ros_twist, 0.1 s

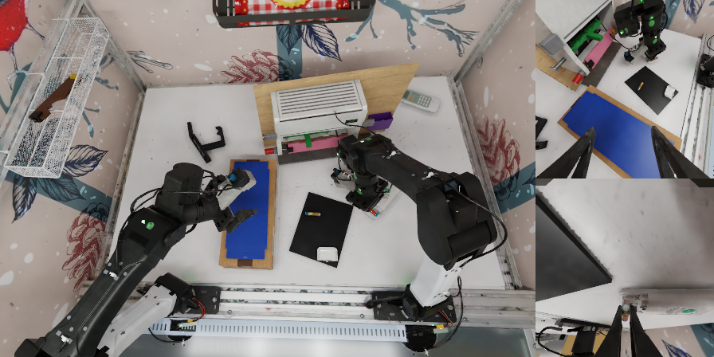R 260 -212 29, -23 -23 -95, 73 -68 -1, 10. L 224 116 199, 39 -66 -64, -86 -50 0, 71. Camera 0 5 853, 39 8 -92, 3 -100 -8

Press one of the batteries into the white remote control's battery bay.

right_twist: {linear: {x: 0.005, y: -0.001, z: 0.001}, angular: {x: 0.00, y: 0.00, z: 0.00}}
right_gripper: {position: 0.005}
left_twist: {linear: {x: 0.000, y: 0.000, z: 0.000}, angular: {x: 0.00, y: 0.00, z: 0.00}}
left_gripper: {position: 0.072}
